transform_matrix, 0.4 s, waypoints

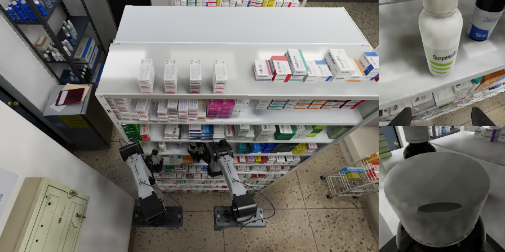R 443 14 38, 68 67 -30, 70 -72 -1, 76. L 366 238 38, 79 -27 -54, -32 -95 0, 65. Camera -89 45 1226, 51 0 -86, 0 -100 1
right matrix: 0.227 0.696 0.681 0.443 0.202 -0.718 0.666 0.014 0.953 -0.014 -0.303 0.038; gripper: 0.076
left matrix: 0.513 -0.324 0.795 0.366 -0.174 -0.946 -0.273 0.238 0.840 0.002 -0.542 0.038; gripper: 0.065

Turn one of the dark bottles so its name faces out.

right matrix: 0.227 0.698 0.679 0.442 0.203 -0.716 0.668 0.015 0.953 -0.013 -0.304 0.034; gripper: 0.077
left matrix: 0.516 -0.328 0.792 0.366 -0.171 -0.945 -0.280 0.238 0.840 0.009 -0.543 0.039; gripper: 0.064
